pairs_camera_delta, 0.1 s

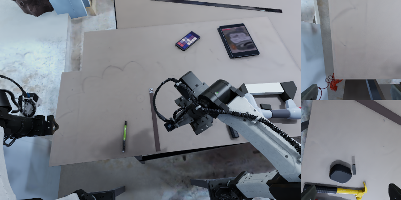R 147 60 630, -3 27 96, -50 -84 22, 93. L -400 105 615, 0 23 97, 100 -10 2, 92. Camera 791, -2 -42 -91

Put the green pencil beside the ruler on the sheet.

R: position x=+33 y=-5 z=-14 rotation rx=+1.7 ry=+3.0 rz=+5.2 grip=+1 | L: position x=+0 y=+0 z=+0 grip=+1
